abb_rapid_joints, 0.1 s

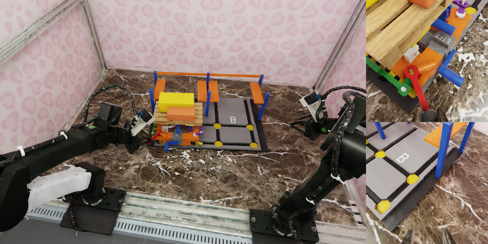R joints -35 91 59 -44 -54 -74, 330 -362 139, 56 59 -58, 72 -69 0, 30. L joints -14 43 18 -17 26 24, 211 170 94, 50 -59 -64, -76 -64 0, 17. Camera -278 -32 746, 67 10 -74, 15 -99 0
T_ROB_R: MoveAbsJ [-34.6,90.6,58.6,-43.6,-54.3,-74.5], vmax, fine, tool0;
T_ROB_R: g_MoveTo 29.7;
T_ROB_L: MoveAbsJ [-14.1,42.8,17.7,-17.1,26.0,24.3], vmax, fine, tool0;
T_ROB_L: g_MoveTo 16.8;

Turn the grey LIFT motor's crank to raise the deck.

T_ROB_R: g_MoveTo 31.0;
T_ROB_L: MoveAbsJ [-10.5,44.4,18.9,-18.4,28.5,27.7], vmax, fine, tool0;
T_ROB_L: g_MoveTo 12.0;
